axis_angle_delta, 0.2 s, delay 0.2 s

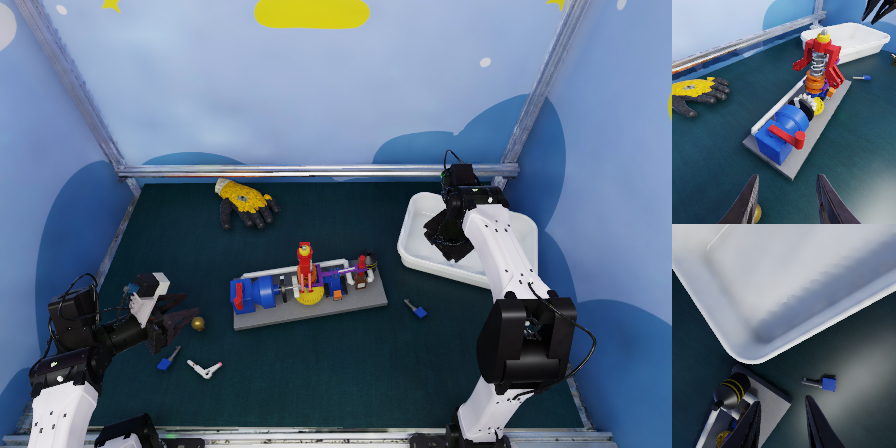R 386 -302 177, 31 -1 -95, -77 -59 -25, 30. L 233 234 198, 65 -66 -38, -71 -70 -1, 42. Camera -125 -58 883, 64 -1 -77, -1 -100 0

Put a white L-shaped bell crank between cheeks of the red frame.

right position: -1.2 -6.0 -2.3; rotation: 0.08 0.21 -0.98 22.5; gripper: 3.0
left position: 0.0 0.0 0.0; gripper: 4.2
